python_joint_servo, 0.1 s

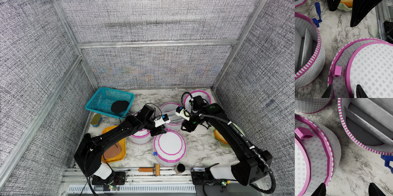R joints 20 81 78 -73 -15 -28, 256 -171 198, 15 31 -94, 75 -65 -10, 52. L joints -42 89 66 -25 34 24, 238 -39 184, 3 -79 -61, -99 -12 12, 29. Camera -104 47 903, 64 2 -77, 0 -100 -2
right.servo_j([0.343, 1.409, 1.367, -1.267, -0.265, -0.481])
right.gripper.move(0.052)
left.servo_j([-0.740, 1.553, 1.150, -0.430, 0.597, 0.414])
left.gripper.move(0.029)

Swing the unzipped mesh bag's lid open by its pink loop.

right.servo_j([0.346, 1.461, 1.408, -1.293, -0.222, -0.430])
left.servo_j([-0.715, 1.582, 1.178, -0.336, 0.698, 0.524])
left.gripper.move(0.030)
